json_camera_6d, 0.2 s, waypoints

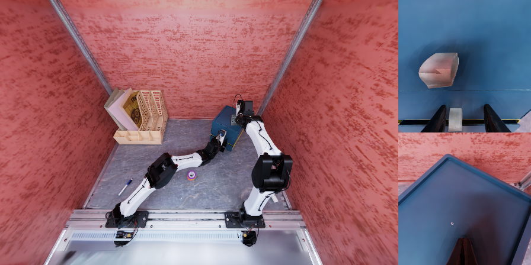R 238 -85 800, 0 -15 99, 100 1 0, 0. L 165 42 842, 55 -48 68, 83 44 -35, 42. Camera 797, 1 -63 -77
{"right": {"position": [0.238, -0.085, 0.800], "rotation": [0.006, -0.989, -0.148, 1.000, 0.005, 0.004], "gripper": 0.000}, "left": {"position": [0.165, 0.042, 0.842], "rotation": [0.133, -0.755, -0.642, 0.827, 0.442, -0.348], "gripper": 0.042}}

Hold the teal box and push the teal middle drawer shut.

{"right": {"position": [0.238, -0.082, 0.803], "rotation": [0.005, -0.992, -0.129, 1.000, 0.005, 0.005], "gripper": 0.000}, "left": {"position": [0.154, 0.046, 0.843], "rotation": [0.144, -0.758, -0.636, 0.827, 0.445, -0.343], "gripper": 0.049}}
